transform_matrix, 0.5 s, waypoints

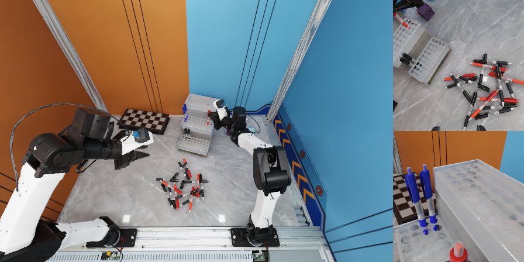R 530 -132 239, 71 68 -17, 69 -72 2, 10. L 189 114 404, 39 -63 -68, -92 -26 -29, 28. Camera -126 -55 878, 65 0 -76, 0 -100 0
right matrix: 0.110 0.691 0.715 0.530 0.133 -0.723 0.678 -0.132 0.985 0.020 -0.171 0.239; gripper: 0.010
left matrix: -0.009 -0.922 0.386 0.189 -0.735 -0.256 -0.628 0.114 0.678 -0.290 -0.676 0.404; gripper: 0.028

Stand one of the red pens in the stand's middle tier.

right matrix: 0.198 0.689 0.697 0.539 0.146 -0.724 0.674 -0.132 0.969 -0.032 -0.244 0.226; gripper: 0.000
left matrix: -0.007 -0.922 0.386 0.189 -0.735 -0.257 -0.627 0.114 0.678 -0.288 -0.676 0.404
